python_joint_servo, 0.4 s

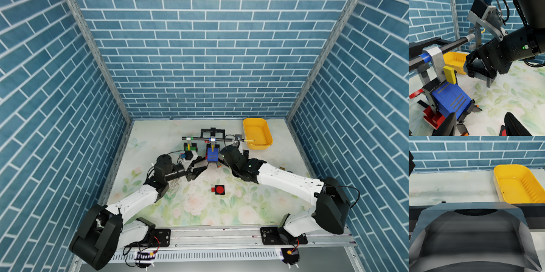R joints 48 84 60 -21 45 33, 342 -104 187, 85 -10 -51, -9 -99 4, 67. L joints -26 68 27 32 40 6, 264 59 206, 40 -91 -13, -91 -41 0, 54. Camera -127 61 877, 64 -2 -77, -2 -100 1
right.servo_j([0.844, 1.469, 1.043, -0.360, 0.789, 0.576])
right.gripper.move(0.067)
left.servo_j([-0.446, 1.190, 0.463, 0.554, 0.693, 0.112])
left.gripper.move(0.054)

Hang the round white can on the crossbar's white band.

right.servo_j([0.816, 1.488, 1.059, -0.326, 0.765, 0.538])
right.gripper.move(0.026)
left.gripper.move(0.055)
